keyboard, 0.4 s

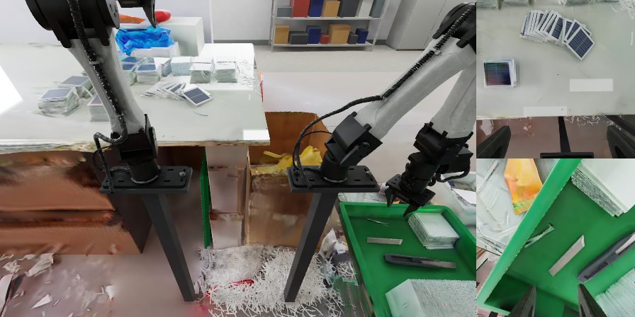R 481 564 438, 3 100 -4, 56 -5 -82, 42. L -269 115 688, 2 89 45, 100 -2 -1, 94. Camera 1205, 0 64 77, 100 0 0

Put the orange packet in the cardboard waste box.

R> d12 w28 k3 q15 j2
